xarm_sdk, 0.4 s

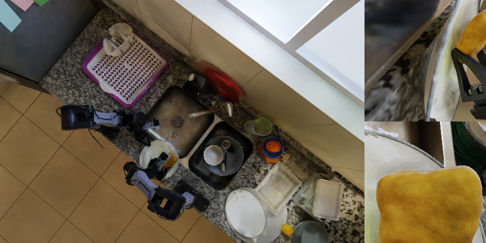R 51 -103 183, 58 -33 -75, -7 -93 35, 49. L 75 42 181, -28 -85 -45, -11 -43 89, 3. Camera 208 -82 1473, 6 4 -100, 62 -79 0
right.set_servo_cartesian([50.7, -102.7, 182.9, 154.8, -34.4, 10.4])
right.set_gripper_position(457)
left.set_servo_cartesian([74.6, 42.0, 181.2, 116.6, 1.7, -17.3])
left.set_gripper_position(32)

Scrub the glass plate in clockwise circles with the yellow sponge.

right.set_servo_cartesian([7.8, -131.3, 169.2, 149.1, -24.4, 10.4])
right.set_gripper_position(94)
left.set_servo_cartesian([73.7, 58.9, 156.6, 122.7, 4.3, -14.2])
left.set_gripper_position(0)
